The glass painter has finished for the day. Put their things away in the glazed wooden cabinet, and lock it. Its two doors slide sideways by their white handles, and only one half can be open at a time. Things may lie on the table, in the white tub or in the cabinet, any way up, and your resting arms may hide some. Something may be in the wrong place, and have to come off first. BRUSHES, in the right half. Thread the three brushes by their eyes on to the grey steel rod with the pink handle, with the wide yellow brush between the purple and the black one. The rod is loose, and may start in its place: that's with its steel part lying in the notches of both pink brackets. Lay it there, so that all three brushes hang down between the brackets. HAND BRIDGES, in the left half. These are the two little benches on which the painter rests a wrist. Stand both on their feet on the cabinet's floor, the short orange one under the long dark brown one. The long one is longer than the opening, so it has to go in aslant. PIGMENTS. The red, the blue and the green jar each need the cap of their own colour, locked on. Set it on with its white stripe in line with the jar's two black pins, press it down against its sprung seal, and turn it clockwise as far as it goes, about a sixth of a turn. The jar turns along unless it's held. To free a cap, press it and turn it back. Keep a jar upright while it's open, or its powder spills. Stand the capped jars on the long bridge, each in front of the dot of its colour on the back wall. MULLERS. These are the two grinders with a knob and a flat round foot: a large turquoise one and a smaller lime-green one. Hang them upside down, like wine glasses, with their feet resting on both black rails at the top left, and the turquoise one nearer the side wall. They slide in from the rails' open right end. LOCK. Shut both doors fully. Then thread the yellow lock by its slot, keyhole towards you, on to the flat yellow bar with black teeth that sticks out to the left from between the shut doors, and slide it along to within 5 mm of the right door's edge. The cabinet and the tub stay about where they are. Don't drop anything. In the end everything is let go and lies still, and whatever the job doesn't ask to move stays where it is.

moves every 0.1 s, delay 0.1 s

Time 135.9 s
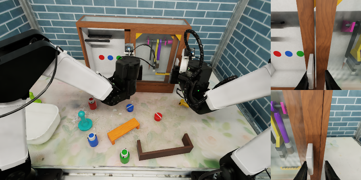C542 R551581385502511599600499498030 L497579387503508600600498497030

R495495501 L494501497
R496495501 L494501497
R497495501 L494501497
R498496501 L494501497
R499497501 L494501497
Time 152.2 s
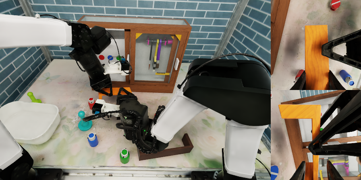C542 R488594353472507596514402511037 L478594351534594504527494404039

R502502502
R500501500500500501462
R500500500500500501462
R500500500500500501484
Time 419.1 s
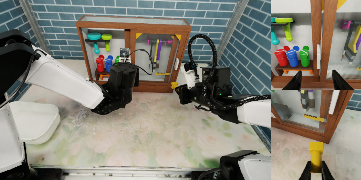C542 R548595362472550582594500533019 L493578376502508600600499498056

R500502499 L500502498
R499502499 L499503499
R500502499 L500502499
L500502500
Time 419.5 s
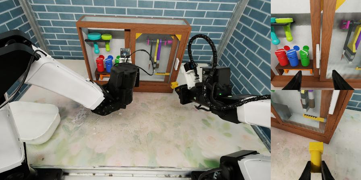C542 R548595362472550582594500533019 L494578375501508600600499499056

R500502499 L500502500
R500502499
R500502499
R500502499
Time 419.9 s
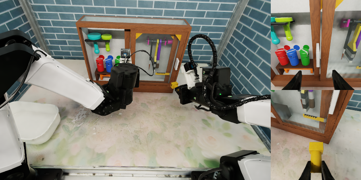C542 R548595362472550582594500533019 L494579375501509600600500499056

hold
L500500505
L500500509500501500500
L500502516499502501500
L500505521498502502500
L499505526
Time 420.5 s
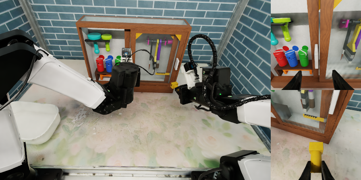C542 R548595362472550582594500533019 L494579377502509600600501498056

L500504526
R495502499 L496498520500502499500
R489503498 L492492515502502498500
R475503496 L481492509502502498500
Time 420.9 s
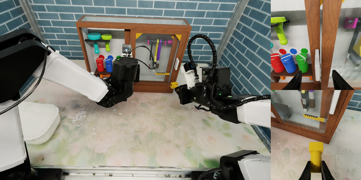C542 R547596362471551581594500534019 L494580384502510599600502498056

R466502496 L473493505502501498500
R461498498500504502490 L465493501502501497492
R461492503502507504490 L462488499503501496492
R461484509503510505490 L461484498504501496495
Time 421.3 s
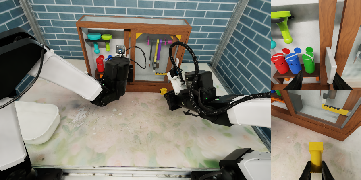C542 R535601357468556576592498539019 L487582386503512599600503497052

R475480512505510506490 L470484499504500496500
R475482514504511506490 L469484499505500496493
R471487513502511505490 L467484499505500496493
R460490512500511505490 L458485499505499496500
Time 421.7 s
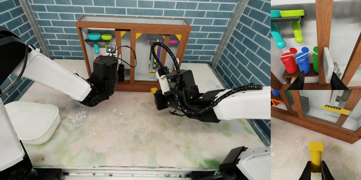C542 R524600358471556577593499536019 L479582386505513599600503495045

R470490509500509505490 L466484499505498496500
R474490511500511505490 L468485499505498496493
R473492512499512504490 L467485499505499496493
R464494515499513504490 L458485499505498497500
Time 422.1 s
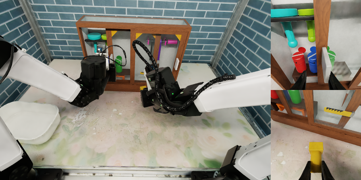C542 R512600360473557578595501531019 L471582386505513599600502494038

R471494510499511504490 L464485499505498497500
R474495512500511504490 L468485498506498497494
R474495514501512503490 L470485498506499497494
R465496518501512503490 L465485498506499497500
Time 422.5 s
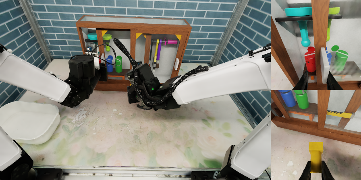C542 R501599363477557579597504525018 L462582387505513599600502495033

R473496513501510503490 L470485498505498497500
R475496514502510503490 L473485498505499497500
R475496517503510502490 L474485498506499498500
R472496518503510502490 L473486497506499498500
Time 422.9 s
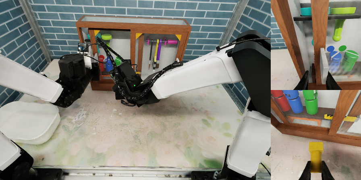C542 R490600367480557580598507519018 L455582387505514599600501495031

R473496517504509502490 L474486497506498498500
R478496515504509502490 L478486497506498498500
R485495513503508502490 L482486497505498498500
R492496510503506502490 L483486497505498498500
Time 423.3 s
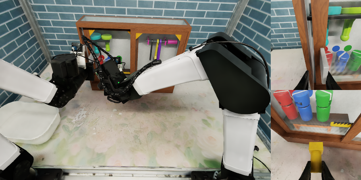C542 R480600373483554582599509515018 L450582387505513599600501494031

R499493506503505502490 L487488498505497498500
R500489504503504502490 L489490499505497499500
R500491504503504502490 L490490499505497499500
R500492504502504501490 L490489499505497499500
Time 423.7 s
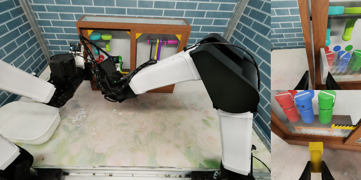C542 R478600374484553583599509513018 L449582387506513599600501494031

R499495508501503501490 L490489499505497499500
R499498511501503500490 L490489499505496498500
R497500515 L491490499505496498500
R496501517 L491490499505496498500
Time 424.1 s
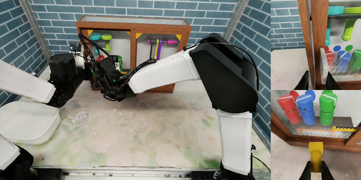C542 R477599375484553583599510513018 L449582387506513599600501494031

R496500521 L494491500504496498500
R496498521 L498493501503497498500
R497498516 L499494501503497499500
R500499513500502498490 L503494501503498499500
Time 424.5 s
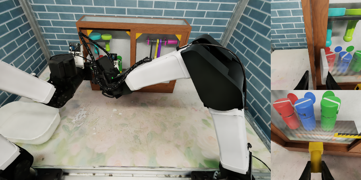C542 R476599380485552584599510511018 L448581387504512599600501495031

R503499512501503496490 L505494501502498499500
R503498511501503497490 L505494501502498498500
R506499510501504496490 L505494502502498499500
R509499509501505495490 L506494502
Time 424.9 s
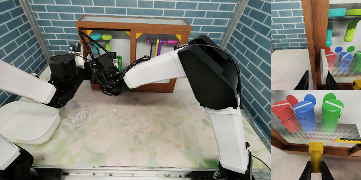C542 R476599382486552584599509511018 L448581387503512599600501497031

R509497507502506496490 L506493502
R509495506503506496490 L505492502503500498500
R508493505503505497490 L505493502502501498500
R507493504503505497490 L505493502502501498500
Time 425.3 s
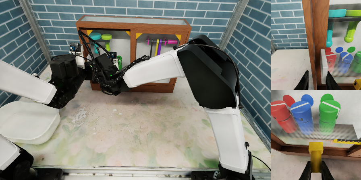C542 R477599383489552584599506509018 L448581387501512599600501499031

R505492504502504498490 L506493502502501498500
R504492504502504499490 L506493502502501498500
R503492504502503499490 L505493502502501498500
R502492504502503500490 L505493502502501498500
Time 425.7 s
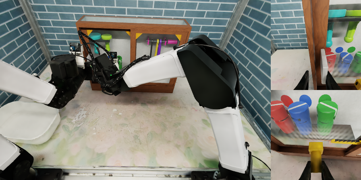C542 R477599383491552585600505508018 L448581387501511599600501499031

R503492504502503500490 L505494502
R502492504502503499490 L505498501
R502492503502503500490 L504502499
R502493503502503500490 L503504499
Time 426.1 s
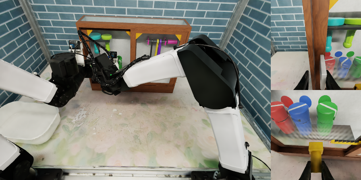C542 R477599383491552585600505507018 L448578388501508600600500499031

R502497502 L502505499
R502499501 L502505499
L501504499
L501504499
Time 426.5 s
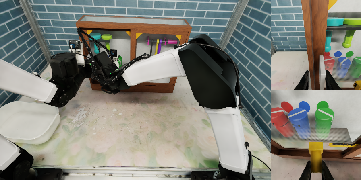C542 R478597384493551586600504505018 L449578388501508600600499499031

L500504499
L500504499
L500504499
L500504499
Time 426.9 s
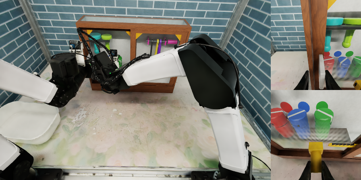C542 R478597384493551586600504505018 L449578387501509600600499499031

L500503499
L500502499
L500502500
hold
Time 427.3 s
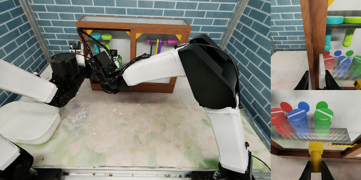C542 R478597384493551586600505505018 L449579387501509600600500499031

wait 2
L499501500
R500500501 L498501500
R501499502 L497501500
R501499502 L496501500
R501499503 L497501499
R501498503501500500490 L498500499
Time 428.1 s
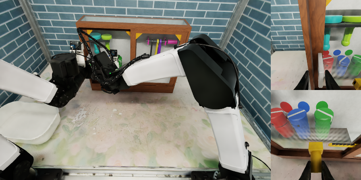C542 R478597384493551586600505505018 L449579387502510600600500498031

R501498503
R502499503 L498499500
R502499503 L498499500
R502499503
R501499503 L499498500
R501499503 L499498500
R500499502 L499498500
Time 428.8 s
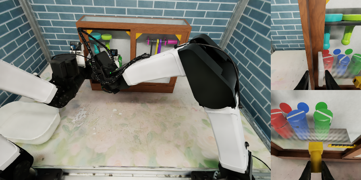C542 R478597384494550586600505504018 L449580387503510599600500497031

L499498500
L499498500
L499498500
L499498500
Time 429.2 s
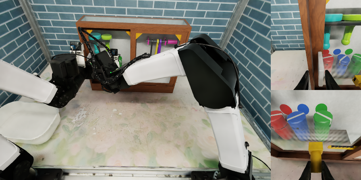C542 R478596385494550586600505505018 L449580387502510599600500498031

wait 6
R501500499
R502500499500501500490
R503501499500502499490
R505501500
R508501500500503497490
R510501499500504496490
R512502499500505495490
R513502499500505494490
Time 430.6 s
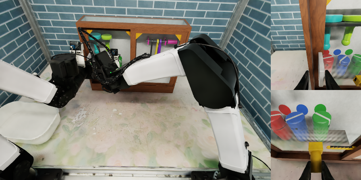C542 R479596385495549587600503504018 L449579387502510599600500498031

R512502499500505494490
R511502499500504495490
R510501499500504496490
R508501499500503496490
